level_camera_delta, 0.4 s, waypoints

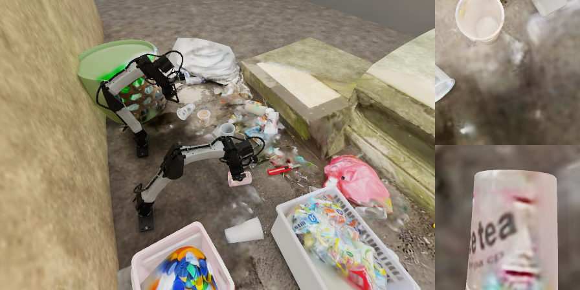R 106 927 582, 25 97 8, 19 3 -98, 94. L -240 717 962, 46 88 12, 26 -1 -96, 94. Camera 1034, 0 77 64, 100 0 0

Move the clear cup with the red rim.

R511502505500504497500
